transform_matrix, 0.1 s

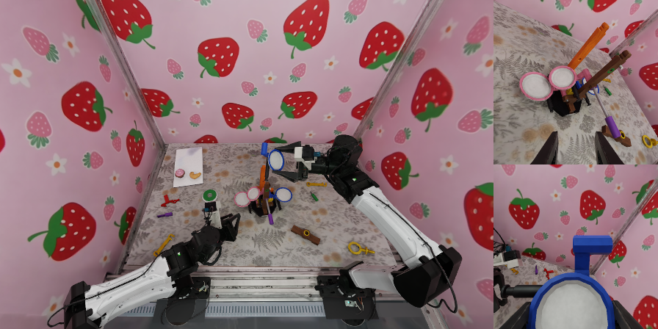R 280 -34 415, 17 99 -3, 89 -14 44, 69. L 200 113 185, 80 -51 -32, -28 -78 56, 35. Camera -118 62 886, 63 0 -78, -1 -100 -1
right matrix: -0.425 0.889 0.170 0.280 0.101 -0.140 0.985 -0.034 0.900 0.436 -0.030 0.415; gripper: 0.069
left matrix: 0.529 -0.276 0.803 0.200 0.360 -0.784 -0.506 0.113 0.769 0.557 -0.315 0.185; gripper: 0.035

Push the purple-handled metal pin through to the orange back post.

right matrix: -0.419 0.901 0.114 0.296 0.138 -0.061 0.989 -0.039 0.898 0.430 -0.099 0.375; gripper: 0.028
left matrix: 0.454 -0.137 0.880 0.205 0.513 -0.768 -0.384 0.097 0.729 0.626 -0.278 0.179
